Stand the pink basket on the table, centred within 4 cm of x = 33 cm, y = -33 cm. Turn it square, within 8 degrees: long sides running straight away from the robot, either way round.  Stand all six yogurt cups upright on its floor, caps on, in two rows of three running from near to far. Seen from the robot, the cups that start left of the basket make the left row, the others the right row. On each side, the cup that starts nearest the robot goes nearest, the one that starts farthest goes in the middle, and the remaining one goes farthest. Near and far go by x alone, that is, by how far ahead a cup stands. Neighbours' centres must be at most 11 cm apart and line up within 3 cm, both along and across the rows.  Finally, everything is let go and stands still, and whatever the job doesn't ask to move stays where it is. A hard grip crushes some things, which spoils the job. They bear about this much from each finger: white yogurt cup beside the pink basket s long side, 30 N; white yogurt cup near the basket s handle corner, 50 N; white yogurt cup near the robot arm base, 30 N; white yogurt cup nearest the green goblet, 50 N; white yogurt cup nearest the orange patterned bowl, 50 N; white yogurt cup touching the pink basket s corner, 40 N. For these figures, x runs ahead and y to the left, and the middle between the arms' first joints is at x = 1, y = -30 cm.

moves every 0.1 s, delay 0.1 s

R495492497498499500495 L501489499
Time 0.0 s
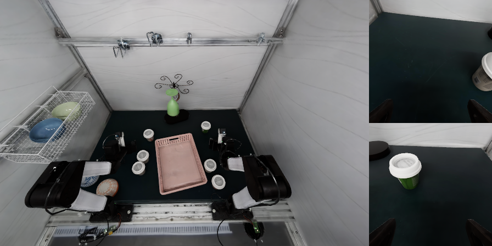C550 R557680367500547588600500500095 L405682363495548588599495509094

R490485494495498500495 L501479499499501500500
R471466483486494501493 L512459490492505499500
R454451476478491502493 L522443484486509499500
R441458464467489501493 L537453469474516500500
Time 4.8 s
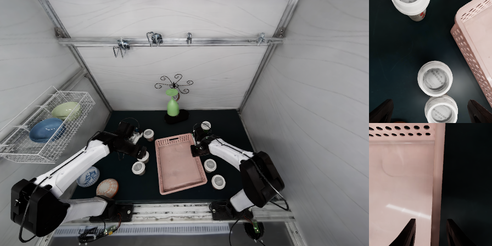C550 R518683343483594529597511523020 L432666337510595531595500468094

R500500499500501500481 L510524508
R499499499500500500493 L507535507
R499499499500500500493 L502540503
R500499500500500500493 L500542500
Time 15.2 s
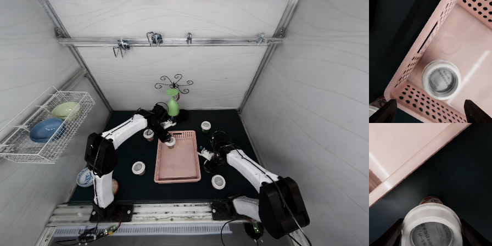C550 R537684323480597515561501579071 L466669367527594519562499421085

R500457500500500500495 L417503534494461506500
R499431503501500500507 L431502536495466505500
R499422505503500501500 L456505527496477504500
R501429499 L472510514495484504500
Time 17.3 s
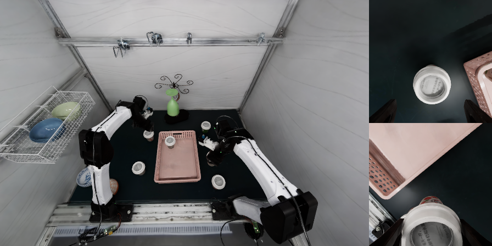C550 R537657323480597514561501579071 L436669381510597522592499460089

R475495527500498500500 L502519500500500500505
R460500542499497499500 L501532500
R447505554499497499500 L500538500
R443506562500498499500 L501535503
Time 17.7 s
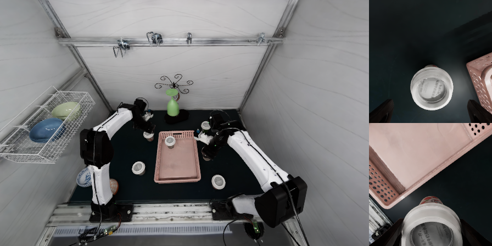C550 R527655334479597512557502582071 L435677379509598519592499460094

R442507565502499499500 L502526507504500499500
R442508566502499499500 L502523507503500500500
R448525557501499499500 L501516506
R455540549500499498500 L501513504
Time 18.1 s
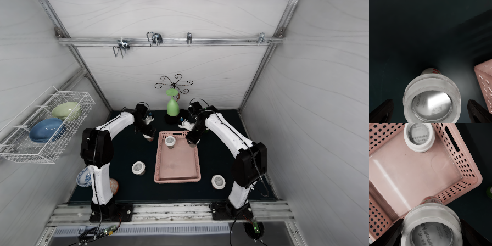C550 R507656357477596514553500585071 L436682381510597521592500460094

R470554532498500497500 L501511502
R478557524 L500510499
R487551515 L500509499
R492546510 L500510499
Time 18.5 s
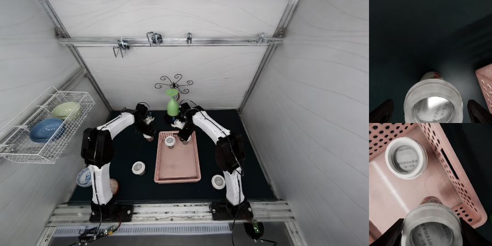C550 R500669364479597510552502585071 L436682381510597522592500460094

R495540505 L500508499
R496535505 L500506499
R496527504 L500503499
R497522503 L501500500
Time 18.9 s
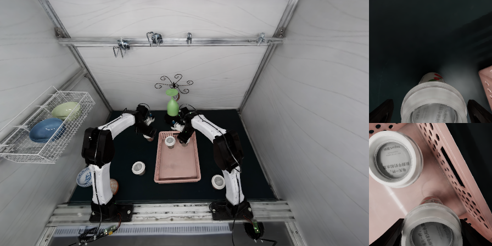C550 R499677365478597512552502585071 L436685381509597521592500460094

R498519501
R498518499
R499519498
R500518498498500497500
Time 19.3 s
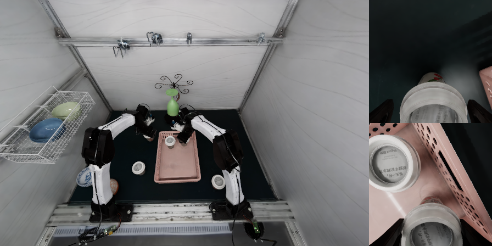C550 R498678366477596513552501585071 L436685381509597521592500460094

R500518497498500497500
R500516497498500498500
R500510498
R500503501
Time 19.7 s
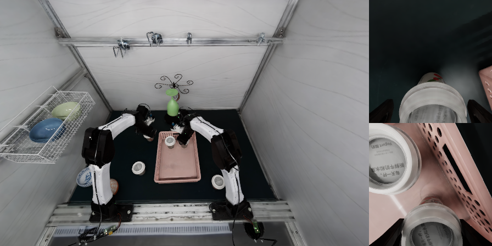C550 R499682365479597511552501585071 L436685381509597521592500460094

R500499502
R500498501
hold
hold
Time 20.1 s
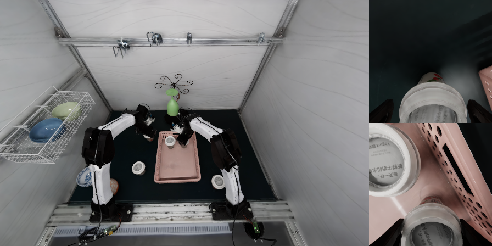C550 R498683366479597512552501585071 L436685381509597521592500460094

hold
hold
hold
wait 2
R500499500500500500515 L500500499500500500495
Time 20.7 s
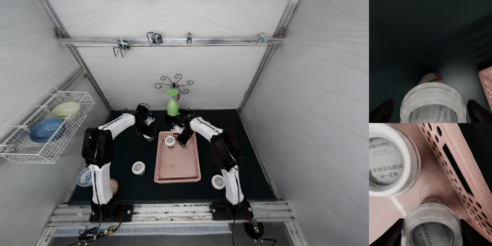C550 R498683366479597512552501585071 L436685381509597522592500460094

R501499500500500500515 L500500499500500500495
R501498500500500500510 L500500499500500500493
L499500499500500500493
R500489500 L499500499500500500493
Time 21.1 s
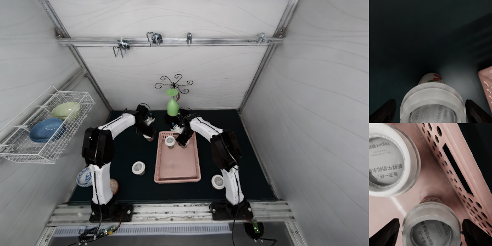C550 R498683366479597512552501585086 L436685381509597522592500460086

R500480499 L499500499500500500493
R505463504501503500500 L499500499500500500493
R510451508501506501500 L499500499500500500493
R530457522502517502500 L499500499500500500493
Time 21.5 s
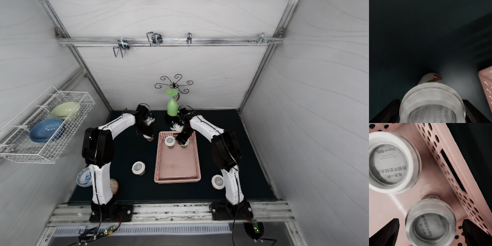C550 R498675367479597513553501585086 L436685381510597522592500460074

R549468534503528504500 L499500500500499500493
R568485544503538504500 L499492500500500500493
R572491551505542505500 L499483499500500500495
R568491555508543505500 L499457500500500500495
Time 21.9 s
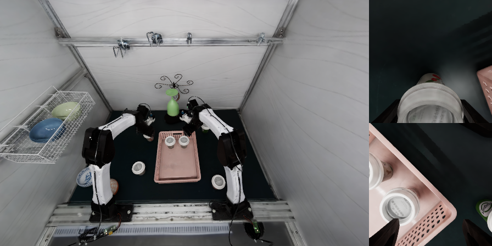C550 R517669379481596521578501562086 L436685381509597521591500460072

R563492558510542504500 L500432501501500499507
R552493554510537503500 L501422504503500499500
R544499548508532502500 L500430498
R529505532505522501500 L498458490497500501500
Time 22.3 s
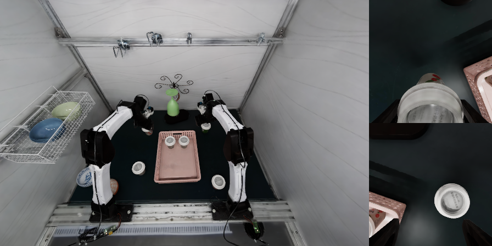C550 R536666395489593536596501527086 L437663384511596527592501460072

R517505521503515500500 L497481487494500501500
R507503512503508500500 L497500489493500501500
R503501510503505500500 L498505493495500501500
R503502509502503499500 L500503498
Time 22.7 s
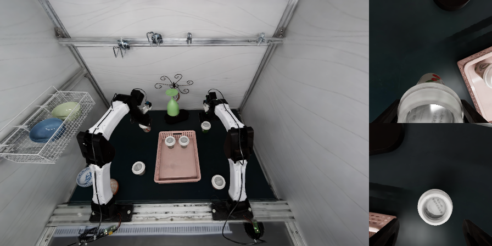C550 R540667398493592538599501516086 L436658381510597522591500460072

R503502508502502499500 L501499501
R502502508 L501498502
R502503507 L500498502
R502502507 L500498502
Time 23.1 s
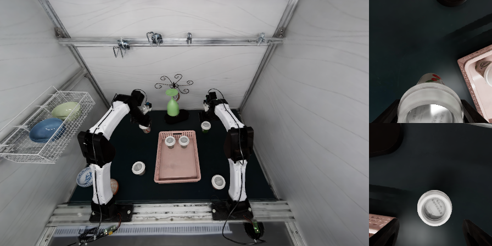C550 R540667398493592538599501516086 L436658381510597522591500460072

R501502505 L500498502
R501500503 L501498502
L501499502
hold
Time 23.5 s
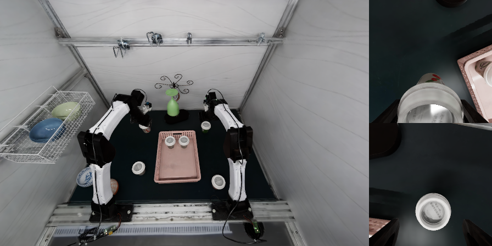C550 R540668400494592539599500515086 L436658381510597522591500460072

hold
hold
hold
hold
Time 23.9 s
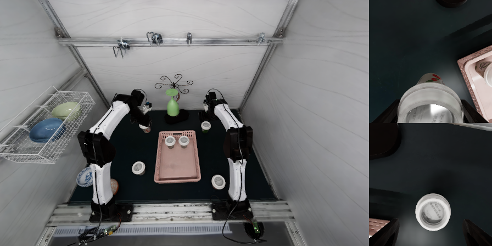C550 R540668400494592540599500515086 L436658381510597522591500460072

hold
R502504501500500500509 L504499496500501500500
R504508502500500500509 L509499492500503500500
R504520501500500500505 L526499475500508500500
R503534499 L542499459500514500500
R502541497 L558493444501519499500
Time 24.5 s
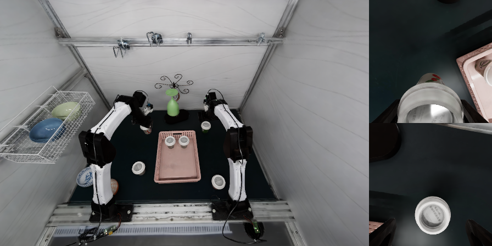C550 R540670401494591541599500515094 L439661378509598518590500456072

R501537499 L564482442505521497500
R500527503 L563482444507521496500
R500523503 L561489444506520496500
R501517501 L554509450504518496500
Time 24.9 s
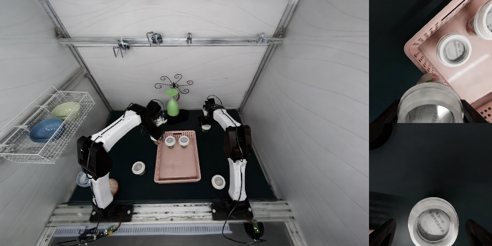C550 R541680400494591540599500515094 L463661355513598515575500434072

R501514499 L548526455503516497500
R501511498 L534538469503510497500
R501510497 L524540482504506496500
R501510496 L514532496505502494500
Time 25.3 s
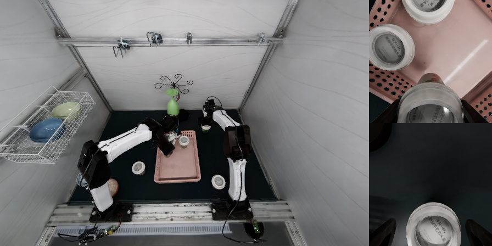C550 R541681401494591542599500514094 L475675340513599510563500422072

R501510495 L510526504506500494500
R502510495 L508518506506500494500
R501510495 L506515505505500495500
R501507496 L504510503503500496500
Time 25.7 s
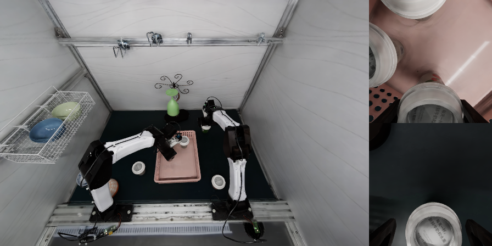C550 R541683400494591541599500514094 L476683341516598514562500422072

R501504498 L503506502502500498500
L502503501
L501503499
L499504498
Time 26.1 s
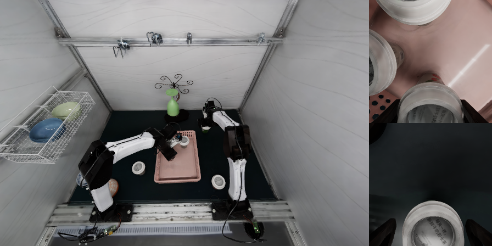C550 R541684400494592540599500514094 L477683342518597515562501422072

L499504498
L499504498
L499502498
hold
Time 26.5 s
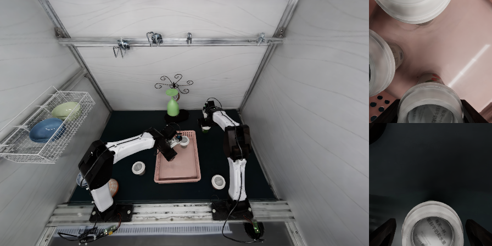C550 R541684400494592540599500515094 L477684342518597515563501422072

hold
hold
R499499500500500500495 L499500499500500499514
R499499500500500500495 L499499499500500499514
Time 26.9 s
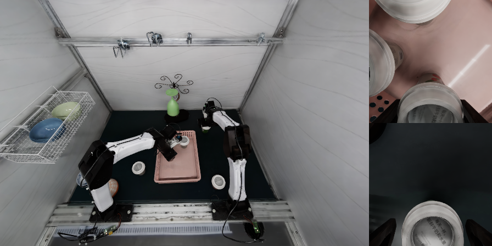C550 R541684400494592540599500515093 L477684342518597515563501422074

R500499500500500500493 L499499499500500500509
R500499500500500500493 L501497499
R499499500500500500493 L501488499
R499499500500500500493 L500479500
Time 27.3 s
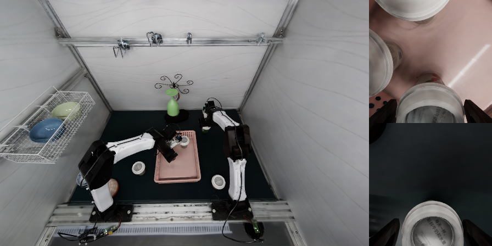C550 R541684400494592540599500515083 L477685341518597515563501422085

R499499500500500500493 L495464498500498500500
R500499500500500500493 L491450497500497500500
R500499500500500500493 L470454486498491501500
R500499500500500500493 L450465475496486504500
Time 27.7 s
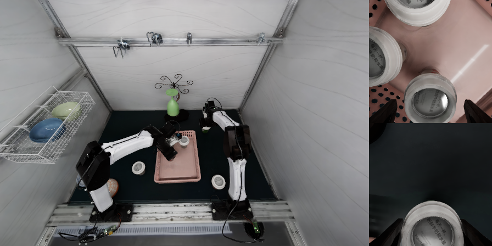C550 R541684400495592540599500515074 L476677341518597516564500423085

R500491500500500500493 L427483465493479507500
R500482500500500500493 L416496460491476509500
R500456500500500500495 L415502459490475509500
R499431502501500500495 L419501462491475508500
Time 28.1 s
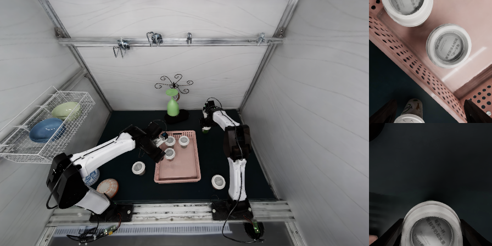C550 R542683399495592538599499515071 L457670332513598514577499437085

R499423503502500501507 L432500468492479507500
R501432498 L444500472493483506500
R502464490496500500500 L463501479494490505500
R501490487493500499500 L475502484494494504500
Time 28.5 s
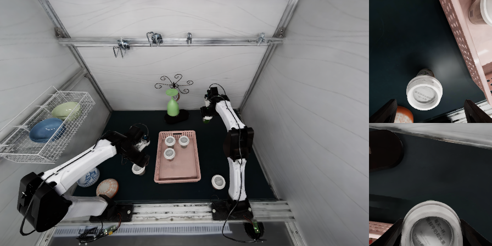C550 R541657403494589546599499514071 L436669323507599511590499456085

R500505487492500499500 L486502489496497504500
R500505493495500499500 L490502492497499503500
R501498498 L492502493497499503500
R500492501 L493500494498499503500
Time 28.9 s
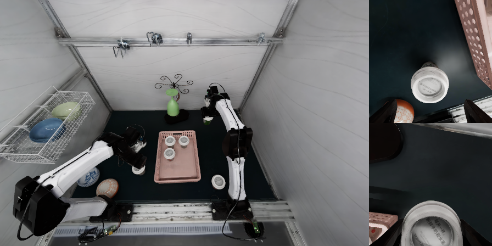C550 R542659400495592538599500515071 L433670321505600508591499459085

R500490503 L493500494498499503500
R500490503503500501500 L493500495498499503500
R500492503 L494500496
R500495502 L496500497
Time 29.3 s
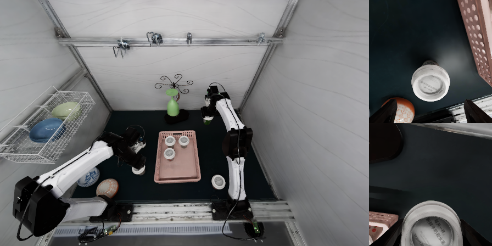C550 R542658400495592538599500515071 L432670321504600507591500459085

R499495501 L498500498
R499496501
R499496501
R500497501
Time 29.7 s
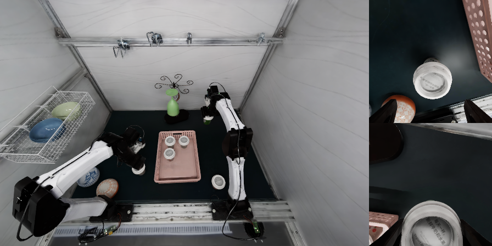C550 R541658400495592539599500515071 L432669320502600507592501460085

R500497501
R500497501
R499497501
R499497501
R499497501
R500497500
R500497500
R500498500
R500498500
R500498500
R500498499
R500498499
R500498499
R496498494 L502507500500500499509
R493498488 L503513500500500499509
R479499467500502500500 L503526500500500499505
R464500450500503500500 L504535503
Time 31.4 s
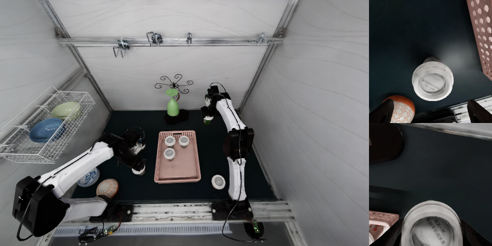C550 R541657397494592539599500514071 L431673319502600505592501460093

R450500437501504500500 L504535505
R446498436503505500500 L505530508
R450500438503508499500 L506519510503501498500
R455503438502510499500 L506512509503501498500
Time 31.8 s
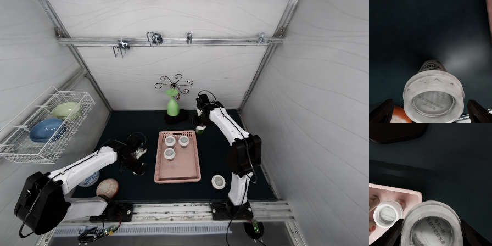C550 R521655372492592538599501517071 L431683318501600505592501460093

R458508438501512498500 L505507507
R461511437500512498500 L504505505
R470527447500512497500 L503504503
R479541457500512497500 L503504502
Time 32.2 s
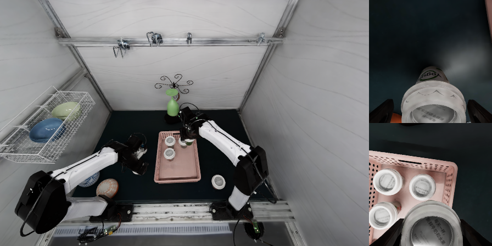C550 R503656351492592539599502514071 L431684319503600508592501460093

R492555475501512496500 L502504501
R498559489502510496500 L502504501
R502552502504508497500 L502503500
R502546507504506498500 L502501500
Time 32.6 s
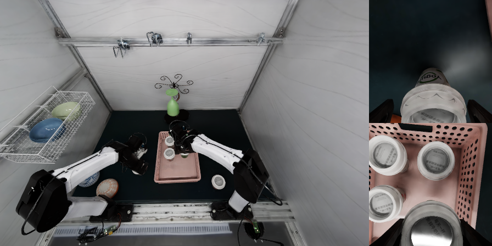C550 R501670342496593537600501509071 L431685320502600507592501460093

R502540508503504498500 L501500500
R503536506502503496500
R504528505501503495500
R505523503501503495500
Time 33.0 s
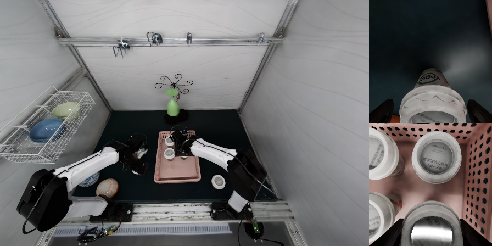C550 R500678343495591540600503506071 L432685320502600507592501460093

R507519502500502494500
R509519499499502494500
R510518498499502493500
R510519498499502493500
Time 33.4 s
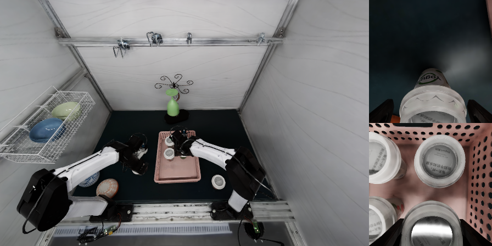C550 R499679344493591542600505506071 L432685320502600507592501460093

R510519498498502493500
R510518498498502493500
R509516498498502493500
R507510498499501495500
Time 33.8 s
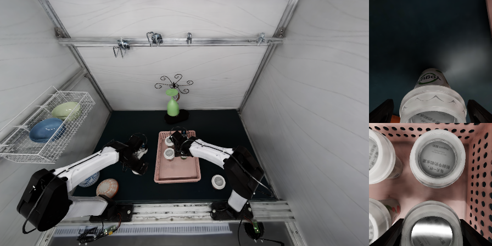C550 R500682344497591541600501505071 L432685320502600507592501460093

R504504498
R502501498
hold
hold
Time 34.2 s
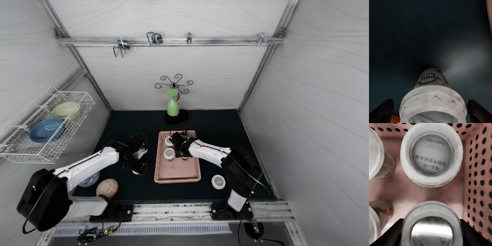C550 R501683344500591541600499504071 L432685320502600507592501460093

hold
R501500499499500500516 L500500500500500500495
R501500499499500500516 L500500501500500500495
R500499499499500500509 L500500500500500500493
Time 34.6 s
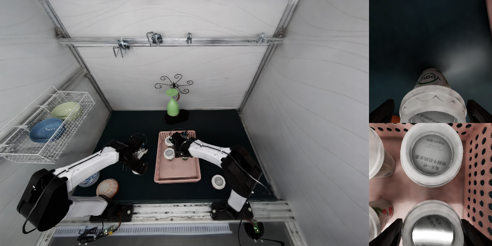C550 R501683344500591541600499504081 L432685320502600507592501460091

L500500500500500500493
R500491499 L500499501500500500493
R499482500 L500499501500500500493
R502467499 L500499501500500500493
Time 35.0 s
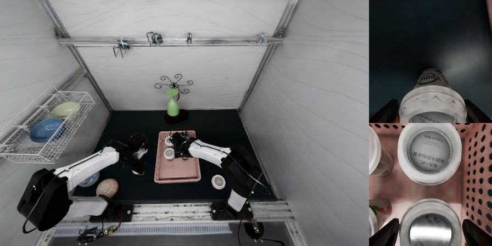C550 R502683343501592540600497504086 L432685320502600507591501460080

R504454498500498502500 L500499501500499500493
R520457485497495502500 L500499501500499500493
R535468473493491501500 L500499501500499501493
R551485458487487499500 L499491500500499501493
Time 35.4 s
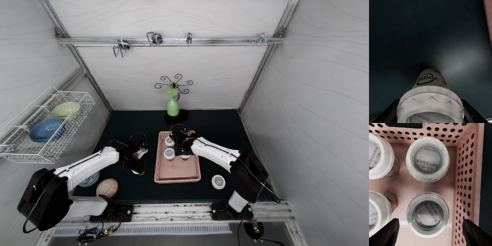C550 R504672342499592540600499506086 L432685320503600506591500459071

R560499447483483497500 L499483500500500501495
R560504438481481497500 L506458500501500500495
R558503433482479497500 L511437499501501500507
R554501430483478498500 L510431497
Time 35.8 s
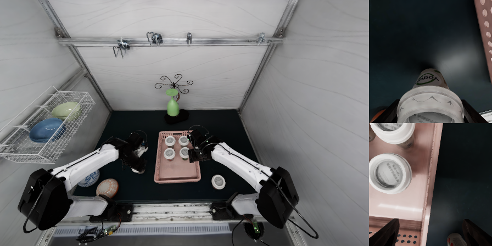C550 R527669325498596526598497518086 L435675322503600507591500458071

R553502427483478497500 L504437492
R544503434484481497500 L495461485497498502500
R536504441485483497500 L492479483495498503500
R522504458487486498500 L493492485496499503500
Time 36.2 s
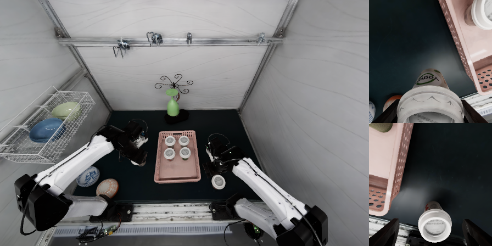C550 R541668309498599517595496531086 L437660323505599509590499457071

R513504470489490500500 L495494491
R504504482492493501500 L498495496
R500503488495495502500 L498495498
R498502491496496502500 L499495499
